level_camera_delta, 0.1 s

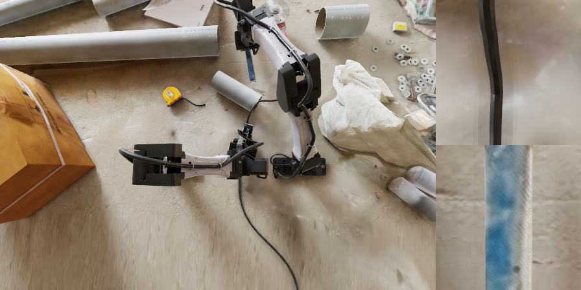R 44 779 498, -1 94 33, 99 -3 12, 24. L 31 823 113, 19 76 62, 96 -3 -26, 41. Camera 849, -10 99 12, 100 10 0

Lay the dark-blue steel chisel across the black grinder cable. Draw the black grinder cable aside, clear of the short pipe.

R500503499499500500476 L494510504499499504501
